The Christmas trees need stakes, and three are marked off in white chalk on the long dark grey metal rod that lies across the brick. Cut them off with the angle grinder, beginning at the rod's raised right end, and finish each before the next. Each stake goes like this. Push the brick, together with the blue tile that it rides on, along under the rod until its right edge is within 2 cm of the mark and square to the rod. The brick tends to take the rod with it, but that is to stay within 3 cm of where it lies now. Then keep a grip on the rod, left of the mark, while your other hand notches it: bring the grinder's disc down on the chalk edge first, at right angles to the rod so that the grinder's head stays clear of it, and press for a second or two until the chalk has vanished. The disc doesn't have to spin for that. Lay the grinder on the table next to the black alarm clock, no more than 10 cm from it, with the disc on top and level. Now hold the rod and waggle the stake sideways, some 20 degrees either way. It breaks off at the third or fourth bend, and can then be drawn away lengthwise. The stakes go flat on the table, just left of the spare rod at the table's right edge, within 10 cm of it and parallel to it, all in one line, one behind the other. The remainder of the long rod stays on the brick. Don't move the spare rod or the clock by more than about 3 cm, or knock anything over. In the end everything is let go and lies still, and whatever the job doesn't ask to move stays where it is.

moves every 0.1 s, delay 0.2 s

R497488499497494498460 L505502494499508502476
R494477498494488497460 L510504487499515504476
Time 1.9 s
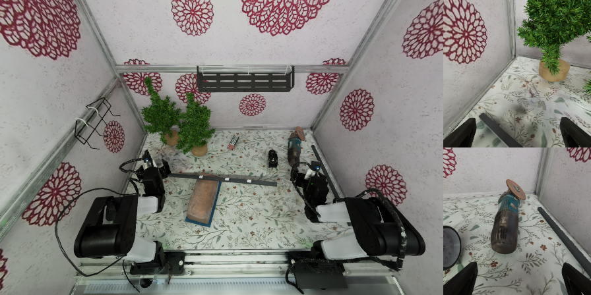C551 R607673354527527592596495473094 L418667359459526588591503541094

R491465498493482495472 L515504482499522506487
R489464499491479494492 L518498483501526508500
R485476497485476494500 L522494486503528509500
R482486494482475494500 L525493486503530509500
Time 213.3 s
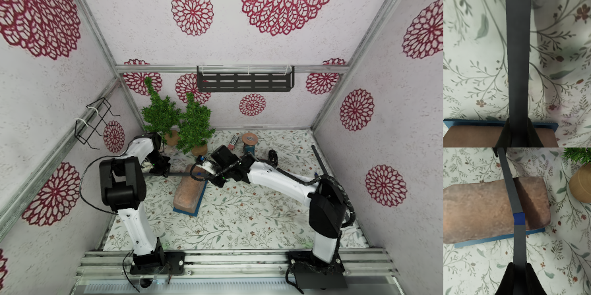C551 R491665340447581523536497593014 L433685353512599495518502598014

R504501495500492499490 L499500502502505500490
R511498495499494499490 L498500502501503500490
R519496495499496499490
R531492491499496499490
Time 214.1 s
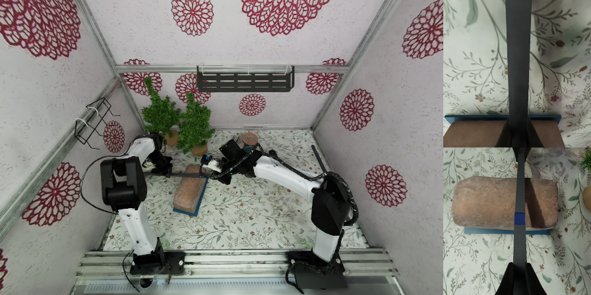C551 R494663339439578512521501598014 L437684352517598494525502597014

R521498498498501495490 L484502507502496507490
R519498497498501495490 L485502506502496506490
R518498497498501495490 L488502507503496505490
R518498496498501495490 L489502507503496505490
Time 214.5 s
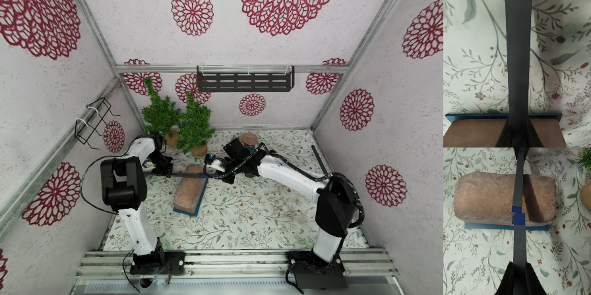C551 R497662339439579512520500598014 L437684352517598494526502597014

R516498496498502495490 L489502506502497505490
R511501495497501496490 L491501506502497504490
R498499496 L498501504501499503490
R491494499501498504490 L505500502
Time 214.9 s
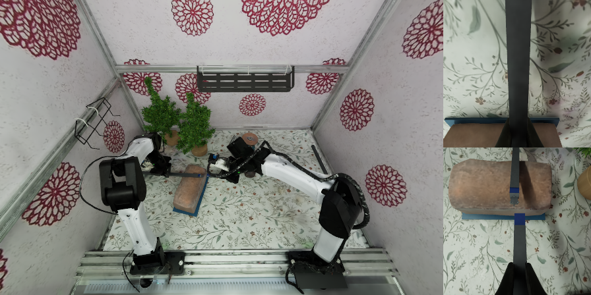C551 R503662339445583513523500597014 L434685353514599496523501597014

R488492501502498505490 L505500502
R489492502503498505490 L503500501
R490492502502498504490 L503500502
R491493501502498504490 L503500502
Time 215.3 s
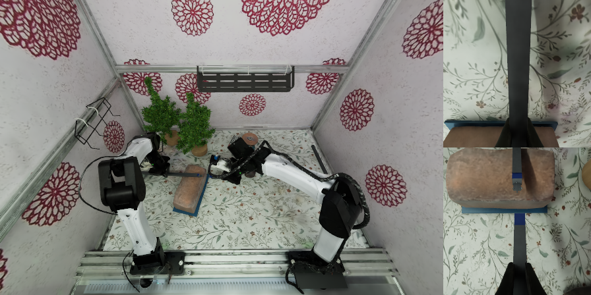C551 R505663338447584511523502597014 L433685353513599496522501598014

R493494500501499503490 L503500502
R494495501 L503500502
R497497501 L503501501
R499497501 L503501501
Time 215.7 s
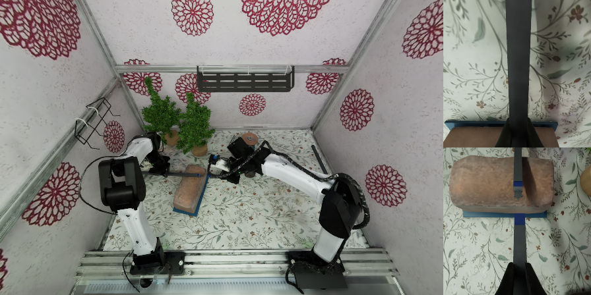C551 R503662338444582512522501598014 L433685353512599496522501598014

R499498501 L503501501
L503501501
L503501500
L503501500
